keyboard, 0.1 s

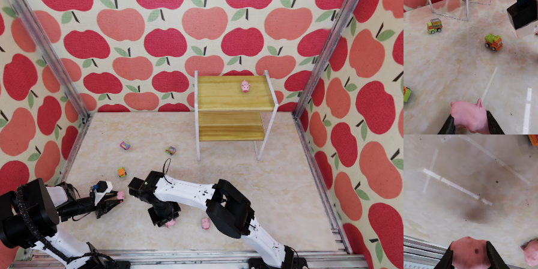R -123 843 266, 9 99 -14, 87 -1 50, 35. L -334 844 359, 78 44 44, 50 -1 -87, 34. Camera 890, 0 78 63, 100 0 0

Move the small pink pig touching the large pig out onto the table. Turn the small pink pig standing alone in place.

R> d1 f9 x3 L> f9 x4
